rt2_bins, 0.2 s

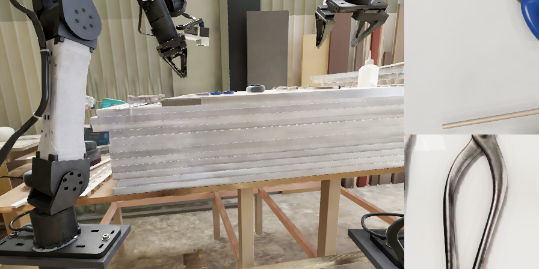R 280 -258 352, 61 9 -79, 14 -99 -1, 82. L 320 133 306, 26 -29 -92, -89 -43 -11, 15. Camera -305 11 253, 97 12 -20, 11 -99 -5

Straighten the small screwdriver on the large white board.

0 128 128 128 128 128 128 27 128 128 128 113 153 198 211
